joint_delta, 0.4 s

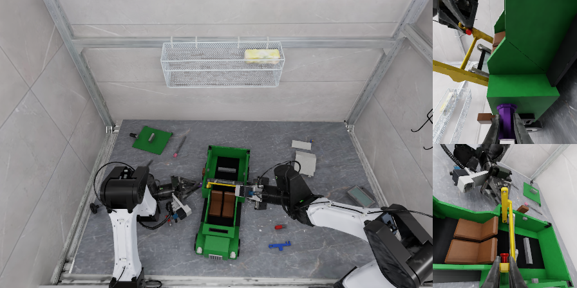R joints 33 89 40 20 -30 -50, 304 -11 143, 38 82 -43, 85 -12 52, 11. L joints -1 133 41 88 76 95, 365 140 71, 24 -97 -1, 0 1 -100, 16. Camera -111 65 899, 63 0 -78, 0 -100 0

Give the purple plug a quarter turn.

R503500504492504498515 L499501500499490495512
